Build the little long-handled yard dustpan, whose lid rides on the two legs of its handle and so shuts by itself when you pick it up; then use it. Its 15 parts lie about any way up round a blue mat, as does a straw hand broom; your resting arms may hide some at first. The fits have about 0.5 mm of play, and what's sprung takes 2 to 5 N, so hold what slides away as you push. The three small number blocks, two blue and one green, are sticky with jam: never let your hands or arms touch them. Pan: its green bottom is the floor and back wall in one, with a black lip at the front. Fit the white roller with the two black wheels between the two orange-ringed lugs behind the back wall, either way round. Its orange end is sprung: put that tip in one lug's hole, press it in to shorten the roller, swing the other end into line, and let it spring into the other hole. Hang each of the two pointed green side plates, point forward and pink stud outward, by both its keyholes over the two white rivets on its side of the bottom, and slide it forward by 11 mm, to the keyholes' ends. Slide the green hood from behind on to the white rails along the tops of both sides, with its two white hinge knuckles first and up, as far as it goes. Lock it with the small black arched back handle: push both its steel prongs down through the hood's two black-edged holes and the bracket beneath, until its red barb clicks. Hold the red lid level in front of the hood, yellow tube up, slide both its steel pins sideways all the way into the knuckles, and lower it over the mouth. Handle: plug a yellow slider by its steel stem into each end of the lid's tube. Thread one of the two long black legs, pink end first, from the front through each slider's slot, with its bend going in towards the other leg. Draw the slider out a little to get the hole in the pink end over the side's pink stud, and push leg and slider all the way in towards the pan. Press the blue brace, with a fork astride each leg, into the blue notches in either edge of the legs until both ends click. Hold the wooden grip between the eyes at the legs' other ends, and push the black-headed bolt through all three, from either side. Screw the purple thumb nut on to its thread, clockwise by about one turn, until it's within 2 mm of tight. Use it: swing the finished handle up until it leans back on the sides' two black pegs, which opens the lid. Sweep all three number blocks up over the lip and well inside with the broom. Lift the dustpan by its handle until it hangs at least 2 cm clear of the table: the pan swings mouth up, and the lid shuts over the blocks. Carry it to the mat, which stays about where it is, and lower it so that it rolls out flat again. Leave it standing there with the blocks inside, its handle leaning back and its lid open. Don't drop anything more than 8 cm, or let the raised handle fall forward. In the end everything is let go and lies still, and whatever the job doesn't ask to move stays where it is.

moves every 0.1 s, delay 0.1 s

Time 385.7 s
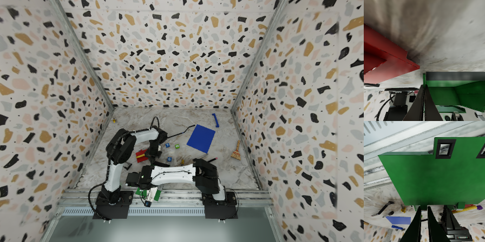C550 R479700299508597525405500530012 L453718328490589455598500479004

R500514501
R501513501
R502510502
R502508503
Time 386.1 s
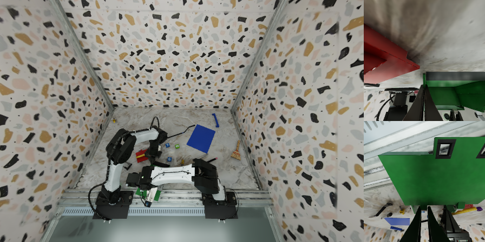C550 R478701299508597525404500529012 L453718328490589455598500479004

R503507504
R503507504
R503507504
R503507503
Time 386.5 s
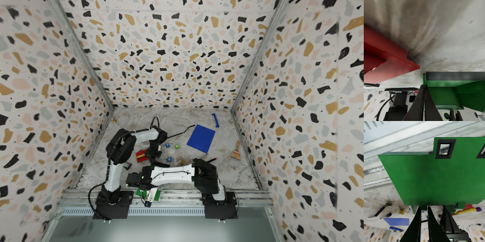C550 R478702299507597525404500528012 L453718328490589455598500479004

R503507503
R503506502
R502505502
R500502502
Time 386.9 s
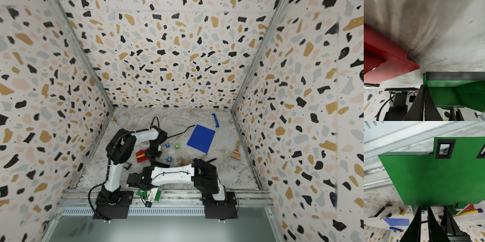C550 R479703299508597525404501528012 L453718328490589455598500479004

R500502502
R501502502
R501502502
R501502502
R501502502
R501502502
R501502502
R501501501
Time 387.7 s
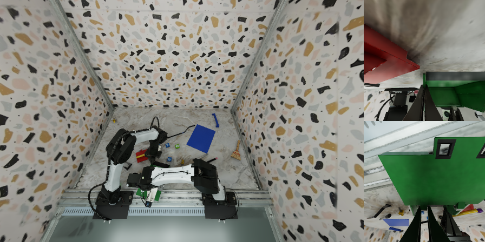C550 R478703299507597525404500528012 L453718328490589455598500479004

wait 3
R501501502
R502502504500502499490
R502502505
R502502504
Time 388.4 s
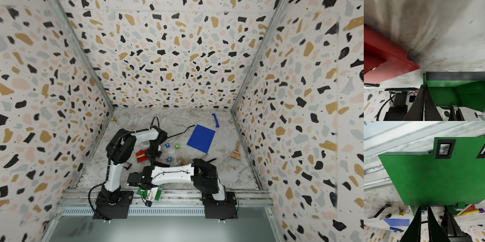C550 R479703300508597525404500529012 L453718328490589455598500479004

R502502503
R502502502
R501502502
R500502502
R501502502
R503501502
R503501503
R503501504
R503501505
R503501506
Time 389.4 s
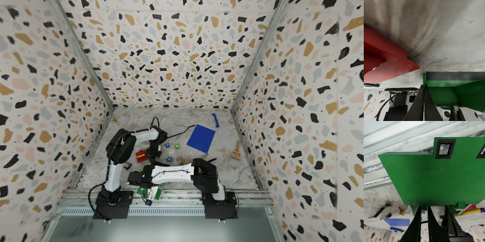C550 R479703301508597525404501529012 L453718328490589455598500479004

R503502506
R503502507
R503502507
R503502507
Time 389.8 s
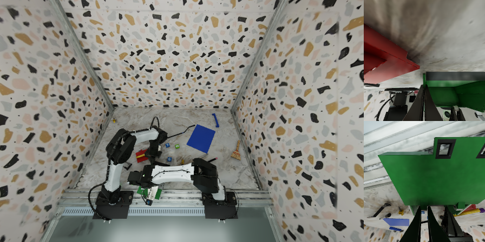C550 R479703301508597525404501529012 L453718328490589455598500479004

R503502506
R503502506
R503502506
R503502506
R503502506
R502502505
